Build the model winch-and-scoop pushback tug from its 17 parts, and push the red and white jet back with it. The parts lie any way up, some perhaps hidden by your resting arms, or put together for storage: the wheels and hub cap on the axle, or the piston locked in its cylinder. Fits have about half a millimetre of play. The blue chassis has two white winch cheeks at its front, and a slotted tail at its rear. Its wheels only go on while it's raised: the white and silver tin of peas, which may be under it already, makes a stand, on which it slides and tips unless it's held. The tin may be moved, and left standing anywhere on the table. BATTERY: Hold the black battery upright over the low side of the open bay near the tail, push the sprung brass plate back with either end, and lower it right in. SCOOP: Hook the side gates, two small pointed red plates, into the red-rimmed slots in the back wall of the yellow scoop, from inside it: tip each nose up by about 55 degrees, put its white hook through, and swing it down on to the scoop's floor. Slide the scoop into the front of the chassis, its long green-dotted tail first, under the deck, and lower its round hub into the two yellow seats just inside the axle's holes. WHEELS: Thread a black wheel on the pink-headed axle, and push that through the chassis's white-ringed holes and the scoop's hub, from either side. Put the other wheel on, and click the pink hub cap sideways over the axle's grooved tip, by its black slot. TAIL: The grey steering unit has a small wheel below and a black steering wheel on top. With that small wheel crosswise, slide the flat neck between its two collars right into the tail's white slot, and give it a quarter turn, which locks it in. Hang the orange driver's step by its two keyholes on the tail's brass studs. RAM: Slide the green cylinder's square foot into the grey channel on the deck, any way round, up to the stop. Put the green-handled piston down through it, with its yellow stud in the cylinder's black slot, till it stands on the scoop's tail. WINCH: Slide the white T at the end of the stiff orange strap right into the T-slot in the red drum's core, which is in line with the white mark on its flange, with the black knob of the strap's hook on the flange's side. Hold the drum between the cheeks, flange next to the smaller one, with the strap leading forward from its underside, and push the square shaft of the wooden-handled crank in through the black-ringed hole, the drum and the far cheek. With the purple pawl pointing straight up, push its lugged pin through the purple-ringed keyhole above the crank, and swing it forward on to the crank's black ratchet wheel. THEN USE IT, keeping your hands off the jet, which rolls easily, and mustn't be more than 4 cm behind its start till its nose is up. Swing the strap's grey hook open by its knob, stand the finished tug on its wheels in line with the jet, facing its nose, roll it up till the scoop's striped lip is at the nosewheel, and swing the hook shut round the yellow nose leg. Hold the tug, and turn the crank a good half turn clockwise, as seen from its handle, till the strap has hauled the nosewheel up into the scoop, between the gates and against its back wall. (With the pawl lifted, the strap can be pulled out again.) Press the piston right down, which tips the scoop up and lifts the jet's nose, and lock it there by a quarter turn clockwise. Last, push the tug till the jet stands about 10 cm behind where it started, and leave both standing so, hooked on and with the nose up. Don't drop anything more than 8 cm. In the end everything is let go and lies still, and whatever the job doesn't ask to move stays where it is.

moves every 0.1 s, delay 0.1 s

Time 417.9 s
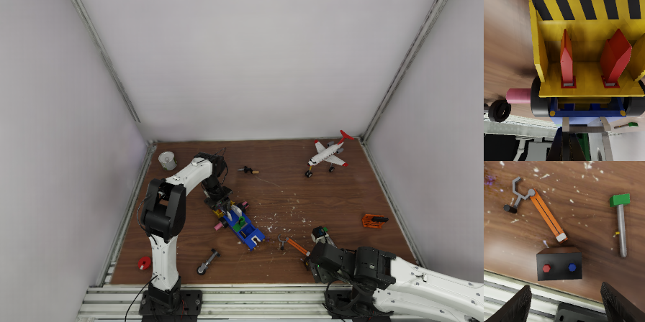C551 R556703306489592537595499531076 L476705350532587464575500566006

R490508509502498504500
R491507508502498503500
R490505507502497503500
R491503507502498503500
R492503507502498502500
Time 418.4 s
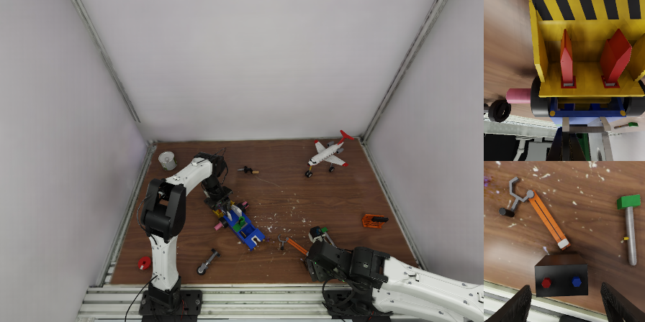C551 R555708308488592537595500531076 L476705350532587464575500566006

R492503507502498502500
R493504507502498502500
R494502506502498502500
R494500504502498502500
R494498504502498502500
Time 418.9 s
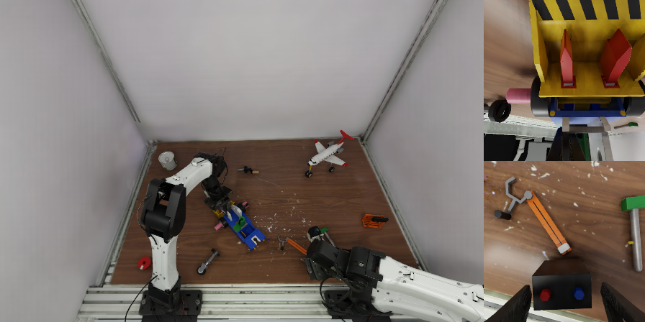C551 R554710309487592537595500531076 L476705350532587464575500566006

R494498503502498502500
R495498503502498502492
R496498503502498502492
R496498502501498501484
R497498502501499501484
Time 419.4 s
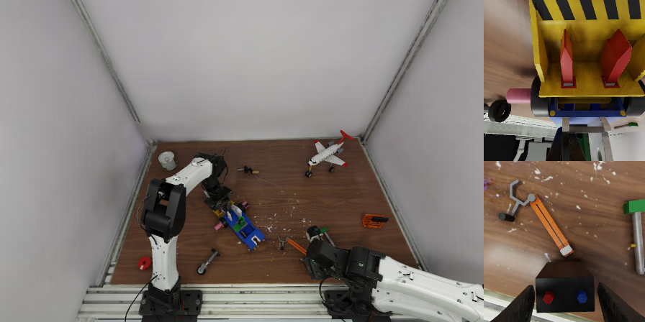C551 R553710309486591538595501532066 L476705350532587464575500566006

R498498501501499501484
R499499501500500501484
R499499501500500501484
R499499500500500501492
R499499500500500501492
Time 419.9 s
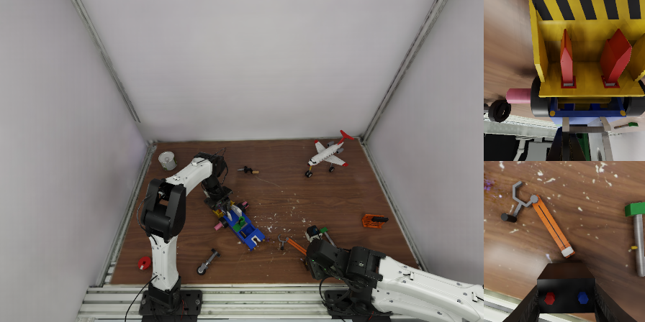C551 R553710310486591538594501533054 L476705350532587464575500566006

R499499500500500500492
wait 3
R500489501
R500479500
R495463503
R491451505501498500490
R475459514501494500490
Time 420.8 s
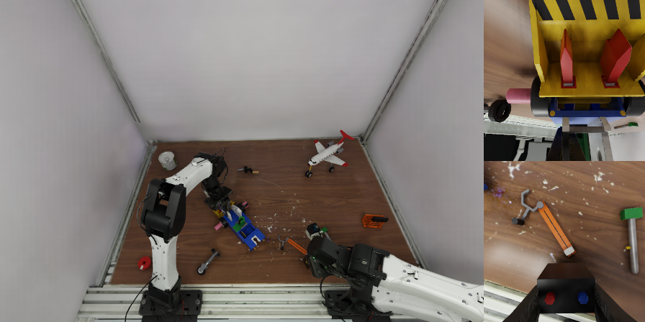C551 R551703310484591538594502534054 L476705350532587464575500566006

R462472521501491498490
R447489529501487498490
R433495536503485500490
R423493541505483505490
R417489544507483508490
